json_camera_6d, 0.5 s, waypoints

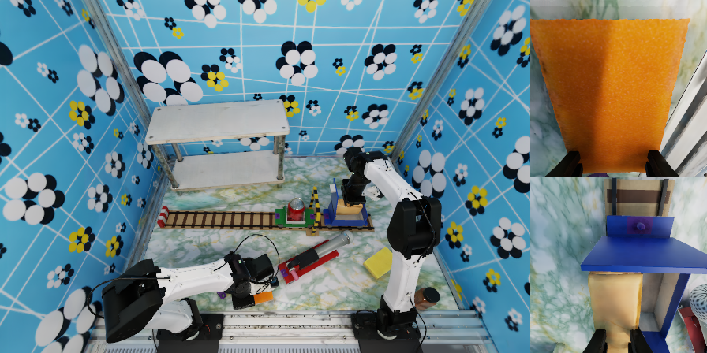R 316 103 926, -1 62 78, -1 78 -62, 20. L -71 399 805, 1 63 77, 21 76 -62, 54. Camera 894, -1 -64 -77
{"right": {"position": [0.316, 0.103, 0.926], "rotation": [1.000, 0.012, 0.002, -0.008, 0.782, -0.624], "gripper": 0.020}, "left": {"position": [-0.071, 0.399, 0.805], "rotation": [0.977, -0.172, 0.125, 0.212, 0.755, -0.620], "gripper": 0.054}}

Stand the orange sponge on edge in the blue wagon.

{"right": {"position": [0.317, 0.105, 0.926], "rotation": [1.000, 0.012, 0.001, -0.008, 0.778, -0.628], "gripper": 0.039}, "left": {"position": [-0.072, 0.359, 0.770], "rotation": [0.985, -0.135, 0.103, 0.170, 0.803, -0.571], "gripper": 0.043}}
